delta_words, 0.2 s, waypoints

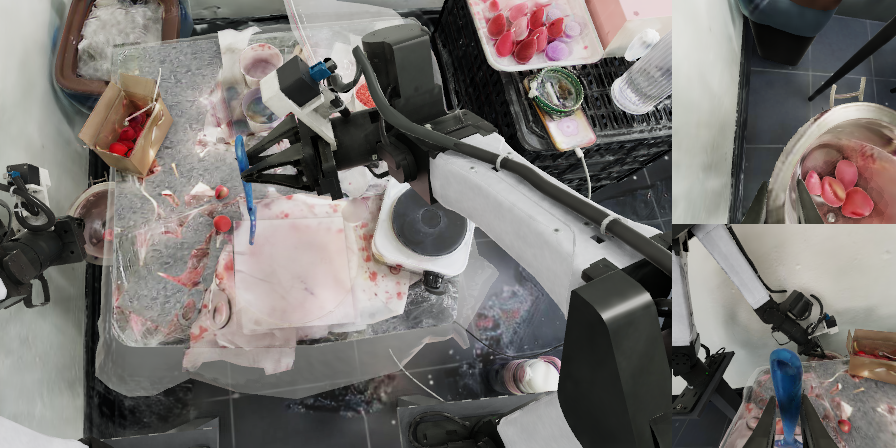R -65 475 206, -96 16 -21, -17 25 95, 16. L -375 734 212, 1 81 58, 99 -11 14, 18. Camera 682, 5 96 29, 100 -5 0

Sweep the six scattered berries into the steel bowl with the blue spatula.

R right 18 down 13 away 8 tipaway 3 tipleft 1 close 16 L right 3 near 18 ccw 1 close 17
